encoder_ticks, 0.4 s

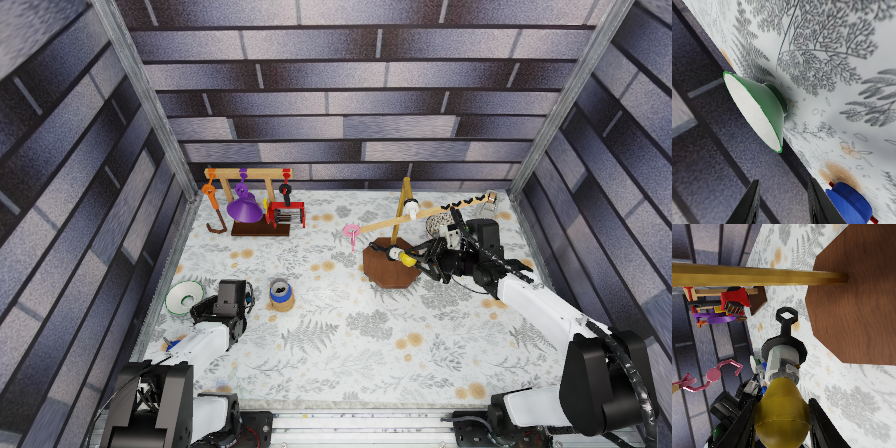R joints 10 80 52 -12 -40 57, 350 -134 177, 46 73 -51, -22 -46 -86, 38. L joints -3 71 23 -10 -47 64, 248 419 63, 39 72 -57, -61 -27 -75, 34. Camera -120 59 893, 63 0 -78, 0 -100 0
2164,2962,2635,1906,1598,2700,38,2019,2857,2311,1931,1512,2772,34

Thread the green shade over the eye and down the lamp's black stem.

2164,2962,2635,1906,1598,2700,0,2126,2974,2291,2172,1581,2904,35
